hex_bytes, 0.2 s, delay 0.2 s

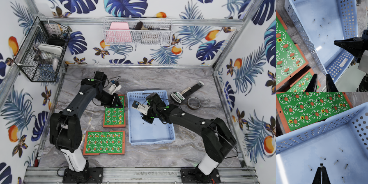R 44 885 429, -49 81 33, 38 -14 92, 2. L -84 818 442, 64 77 -4, 73 -62 -29, 15. Camera 981, 2 84 55, 100 -2 0

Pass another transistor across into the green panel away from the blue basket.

84B82882C7D2895794FFF81680585F7F9801808D45
